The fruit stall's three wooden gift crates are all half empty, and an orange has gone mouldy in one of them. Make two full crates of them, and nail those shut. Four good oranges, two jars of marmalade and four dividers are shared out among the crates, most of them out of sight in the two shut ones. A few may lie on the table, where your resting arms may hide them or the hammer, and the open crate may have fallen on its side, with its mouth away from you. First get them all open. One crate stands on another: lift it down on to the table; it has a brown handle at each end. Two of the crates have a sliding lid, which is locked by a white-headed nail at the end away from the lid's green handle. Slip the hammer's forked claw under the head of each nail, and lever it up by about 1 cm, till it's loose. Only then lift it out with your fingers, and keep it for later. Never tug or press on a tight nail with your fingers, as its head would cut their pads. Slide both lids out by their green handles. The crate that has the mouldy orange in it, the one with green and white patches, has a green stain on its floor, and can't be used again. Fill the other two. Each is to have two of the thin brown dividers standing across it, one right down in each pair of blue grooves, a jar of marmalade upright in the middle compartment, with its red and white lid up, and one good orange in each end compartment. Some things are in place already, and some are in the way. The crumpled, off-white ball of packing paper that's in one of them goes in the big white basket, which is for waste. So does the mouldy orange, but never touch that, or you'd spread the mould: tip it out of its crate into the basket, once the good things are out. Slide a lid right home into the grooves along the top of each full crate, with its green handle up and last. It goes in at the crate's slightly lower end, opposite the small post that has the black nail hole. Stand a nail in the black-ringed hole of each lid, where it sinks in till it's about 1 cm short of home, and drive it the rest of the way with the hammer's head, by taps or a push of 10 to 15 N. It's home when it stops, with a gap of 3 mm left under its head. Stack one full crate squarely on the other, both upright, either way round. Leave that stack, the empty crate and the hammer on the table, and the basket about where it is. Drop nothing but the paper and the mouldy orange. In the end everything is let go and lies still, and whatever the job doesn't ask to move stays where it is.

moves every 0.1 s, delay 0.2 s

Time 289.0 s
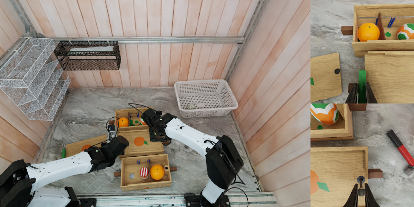C551 R506694352501594534600496507011 L451696350495563577600498508011

R500505499
R500505499
R500504499
R500504499
R500504499
R500503499
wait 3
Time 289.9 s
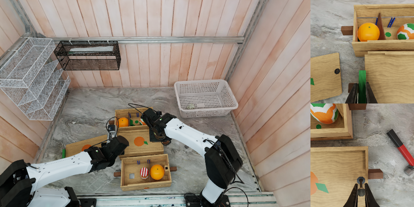C551 R506695352501594533600496507011 L451696350495563577600498508011

R500504498501499501500
R501506498502499503500
R501505498502499502515 L500500500500500500515
R501498499502499502515 L500500500500500500515
R500492500503499502511 L498500500500500501510
R500491502504499502500 L493500500501498504500
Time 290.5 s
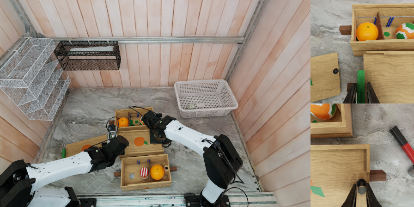C551 R506699350501595532600497508024 L453697350498564577600495506025

R501491502503499502500 L493500500501498503500
R501490502503499502500 L493500500501498503500
R500490502503499501500 L494500500501498503500
R500494501 L494500500501498503500
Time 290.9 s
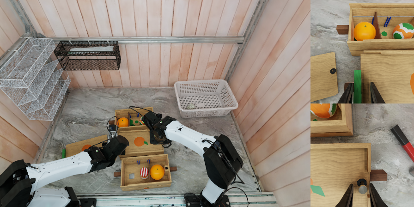C551 R506698350499595533600498508026 L453697350498564577600495506025

R501498501 L494500500501498503500
R501500502 L495501500500499503500
R502487499500500500500 L492497494496500505500
R502475495498500500500 L489493489492501507500
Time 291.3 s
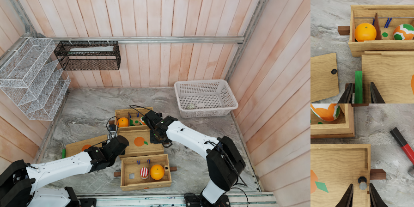C551 R506697351498594534600499509026 L452696350497563578600496507025

R504457489500499506500 L495475493488502506494
R505444483503499511500 L503460500485503503494
R512461470502498512500 L513459520480502500492
R517482464500498510500 L515471533474501501495
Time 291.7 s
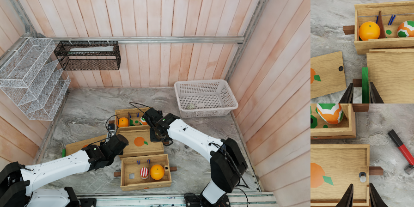C551 R506687349493593536599504510026 L452688349495567574600500506020

R516502467497498506500 L518501542469501502500
R510509475496498504500 L520520541467503501500
R502505487496499503500 L519537537468502499500
R499503494497499502500 L520543536470501497500
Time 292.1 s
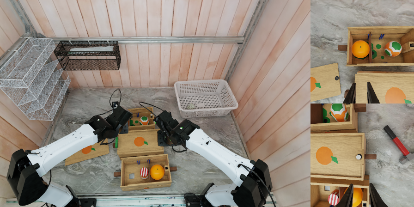C551 R512681340484591539599513512026 L458678367495580559599499510015

R497502497 L515545525474501496500
R497503498 L510544515477500496500
R498503498 L504536502482500496500
R498503498 L502527499486500496500
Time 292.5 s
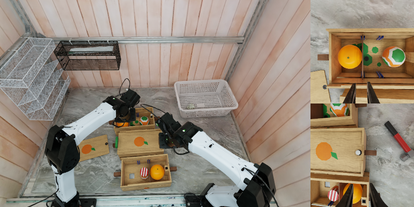C551 R512681338482591538598514512026 L463691379495592539599500512015

R498503498 L502517497490501497500
R499503499 L502511499493501498500
R500503500 L501509500495501498500
R500502500 L500509499495500499500
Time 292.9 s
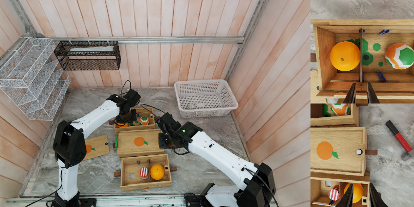C551 R512681338481591537598515513026 L464695379497595532599499512015

R500502500 L500509499495500499500
R500502500 L500509500495500499500
L500508500496500499500
L499505500
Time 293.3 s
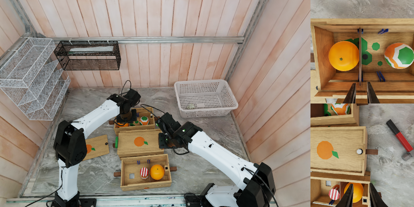C551 R512681338481591536598515513026 L464696379498595530599498512015

L500502499
hold
hold
hold
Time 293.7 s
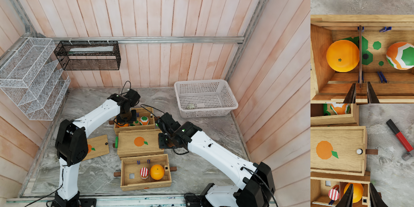C551 R512682338482591536598515513026 L464698379499596527599498512015

L500503502
L500508503502500500500
L500513503
L499517502
L498515500
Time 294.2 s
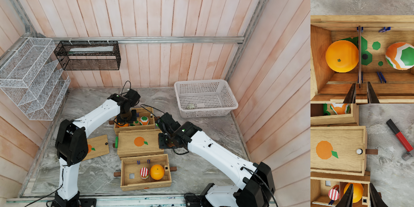C551 R512682338482591536598515513026 L464698380499596528599497512015

L498514501
L498513501
L498514500
L497514499
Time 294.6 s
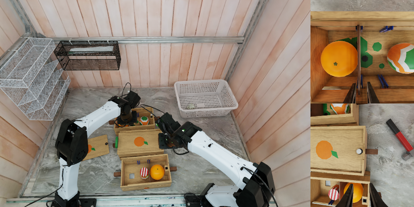C551 R512682338482592536598515513026 L464702380499596529599497512015

L497513499500500501500
L497512499
L497510499
L497509499
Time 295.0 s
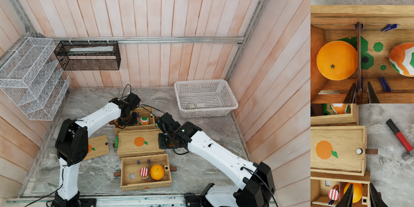C551 R512682338482592536598515513026 L464704380500596529599497511015

L497508499
L497507499
L497507498
L497507498
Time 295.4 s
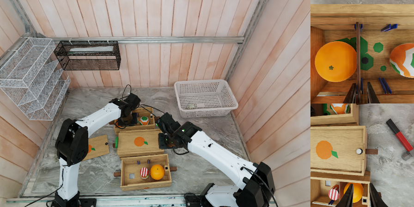C551 R512682338482592536598515513026 L464705380500596529599497511015

L497505499
L497504498
L497503497
L498503496
